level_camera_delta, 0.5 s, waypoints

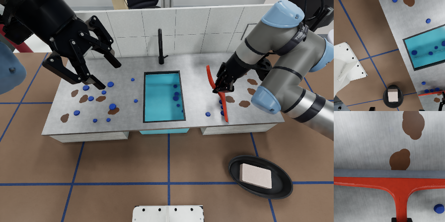R 194 505 384, -29 96 2, -7 -1 -100, 19. L -132 262 239, 49 85 -19, 34 0 94, 66. Camera 700, -1 87 49, 100 1 0

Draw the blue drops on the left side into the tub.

R460501503500500500481 L500500500500500500501
